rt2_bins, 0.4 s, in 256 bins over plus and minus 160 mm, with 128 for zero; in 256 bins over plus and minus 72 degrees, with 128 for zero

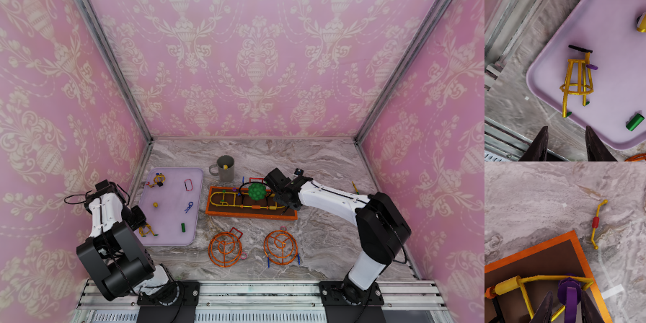R 321 -130 91, 44 -21 -87, -44 -90 -1, 28. L 191 446 98, 4 1 -100, 66 -75 2, 37. Camera -120 58 882, 63 0 -78, 0 -100 0

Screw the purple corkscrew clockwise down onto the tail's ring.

0 118 130 143 128 130 129 176 128 128 128 128 128 128 153
